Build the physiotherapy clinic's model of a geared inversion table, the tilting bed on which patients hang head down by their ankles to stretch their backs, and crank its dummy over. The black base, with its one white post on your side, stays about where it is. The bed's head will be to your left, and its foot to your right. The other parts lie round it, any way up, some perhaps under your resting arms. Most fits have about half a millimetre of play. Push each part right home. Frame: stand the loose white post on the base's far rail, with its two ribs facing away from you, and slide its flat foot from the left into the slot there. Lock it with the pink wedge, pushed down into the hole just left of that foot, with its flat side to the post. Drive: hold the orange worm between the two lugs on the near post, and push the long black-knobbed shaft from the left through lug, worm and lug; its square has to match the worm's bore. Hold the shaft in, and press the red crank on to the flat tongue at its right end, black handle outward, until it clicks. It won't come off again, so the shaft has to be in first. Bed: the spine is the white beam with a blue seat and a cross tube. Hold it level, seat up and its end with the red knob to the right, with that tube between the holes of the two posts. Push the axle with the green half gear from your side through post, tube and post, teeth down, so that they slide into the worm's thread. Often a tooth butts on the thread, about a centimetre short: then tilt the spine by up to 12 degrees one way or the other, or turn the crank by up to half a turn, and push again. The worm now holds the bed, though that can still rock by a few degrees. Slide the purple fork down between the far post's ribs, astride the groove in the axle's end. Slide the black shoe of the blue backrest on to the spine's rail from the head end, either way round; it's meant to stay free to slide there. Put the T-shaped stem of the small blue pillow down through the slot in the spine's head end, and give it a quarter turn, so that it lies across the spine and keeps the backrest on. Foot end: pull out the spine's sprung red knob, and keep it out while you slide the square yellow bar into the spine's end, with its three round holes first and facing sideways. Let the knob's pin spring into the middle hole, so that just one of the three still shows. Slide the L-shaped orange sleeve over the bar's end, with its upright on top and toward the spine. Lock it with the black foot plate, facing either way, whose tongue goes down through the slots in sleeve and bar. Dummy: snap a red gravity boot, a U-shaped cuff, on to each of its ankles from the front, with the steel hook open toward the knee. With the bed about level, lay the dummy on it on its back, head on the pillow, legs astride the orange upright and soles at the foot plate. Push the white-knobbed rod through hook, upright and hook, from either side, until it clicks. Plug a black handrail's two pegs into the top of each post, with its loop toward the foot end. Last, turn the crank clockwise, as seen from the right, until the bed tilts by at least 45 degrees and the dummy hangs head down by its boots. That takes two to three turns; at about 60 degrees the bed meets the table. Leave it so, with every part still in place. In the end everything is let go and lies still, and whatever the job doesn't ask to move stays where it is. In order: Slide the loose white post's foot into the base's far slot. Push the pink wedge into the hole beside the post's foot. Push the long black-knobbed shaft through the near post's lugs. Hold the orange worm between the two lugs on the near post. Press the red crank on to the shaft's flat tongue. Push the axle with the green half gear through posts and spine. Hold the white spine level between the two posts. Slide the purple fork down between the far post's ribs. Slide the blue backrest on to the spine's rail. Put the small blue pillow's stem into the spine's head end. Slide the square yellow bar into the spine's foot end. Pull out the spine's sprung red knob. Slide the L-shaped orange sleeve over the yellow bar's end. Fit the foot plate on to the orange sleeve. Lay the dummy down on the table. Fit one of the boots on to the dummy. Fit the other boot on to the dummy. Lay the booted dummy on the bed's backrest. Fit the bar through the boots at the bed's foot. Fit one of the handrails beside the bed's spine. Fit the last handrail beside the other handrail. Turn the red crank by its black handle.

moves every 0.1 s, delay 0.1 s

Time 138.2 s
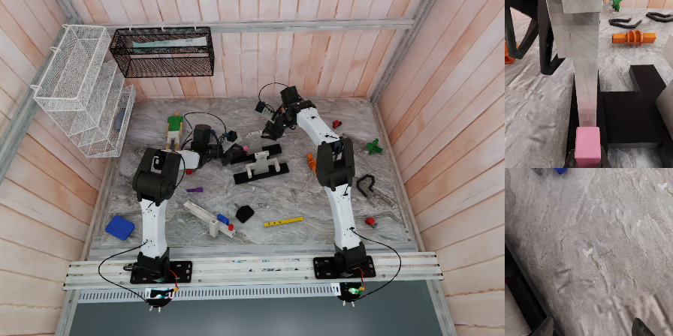C561 R508728415439576521538506592059 L489732393591534523524500403014

R501503502 L504495496501504497490
R501503502 L502494499503502498490
R500503501 L500495503504501498490
R500503501 L500494502503501498490
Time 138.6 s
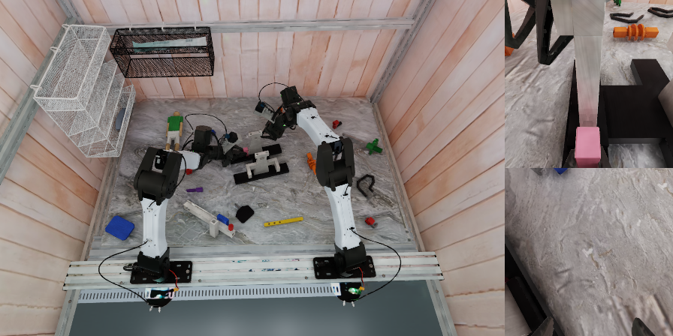C561 R508728415439576521538506592059 L489734393591535523525499403014

R500503501 L501493502503501498490
R501503501 L502494499502501499490
R500503501 L502495498501500499490
R500503500 L502495499
R500503500 L501495499
R500503501 L500495500
R501502501 L500495500
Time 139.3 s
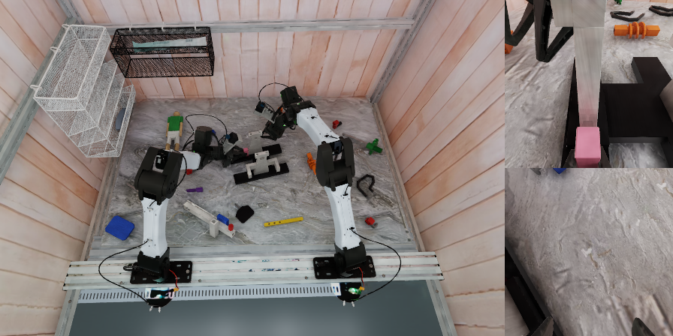C561 R508728415439577521539505592059 L489735393591535523525499403014

R500502501 L500494500
R500502501 L500495500
R500502500 L500495500
R500502501 L500495500
R500502501 L500495500
R500502501 L500494500
L500495499
R500502501 L500495499
R500502501 L500495500
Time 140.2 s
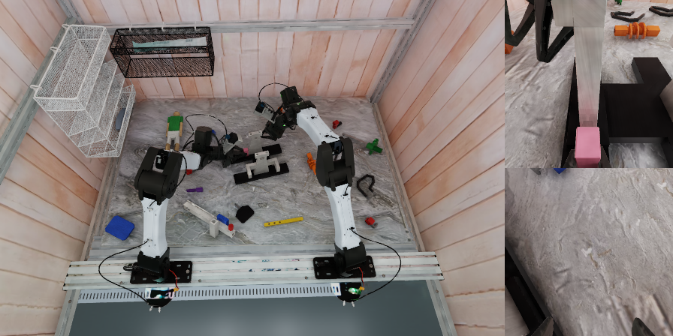C561 R508728415439577521539505592059 L489735393591535523525499403014

R500502500 L501495500
L501495500
L498507498498500501490
L496520497495499503490
L496520497496499503490
L498519496496499502490
L498518496496499502490
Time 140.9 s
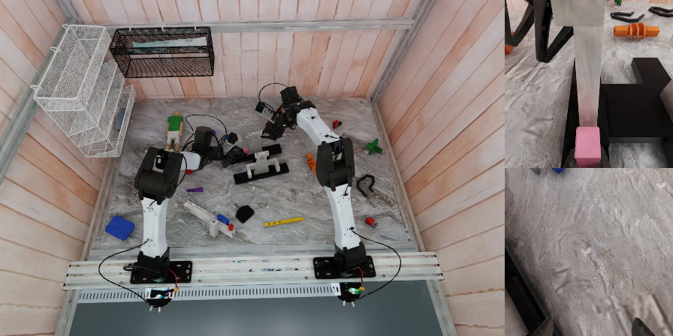C561 R508728415439577521539505592059 L489735393591534523525499403014

L498518496495499503490
R500502500 L497519496495499503490
L497519496495499503490
L497518496495499503490
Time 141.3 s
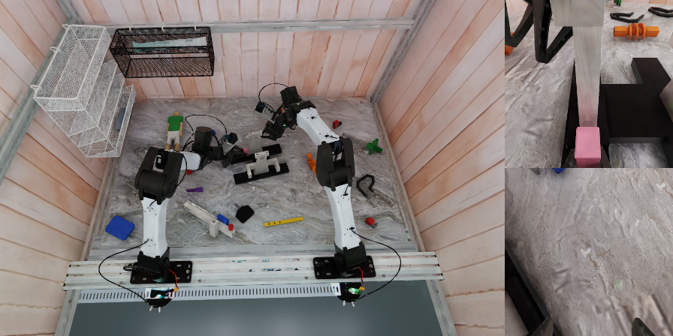C561 R508728415439577521539505592059 L489735393591534523525500403014

L497518496495499503490
L499508498498500501490
L502499499500500500490
L502499499
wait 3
L500501499499500500514
L500501499499500500513
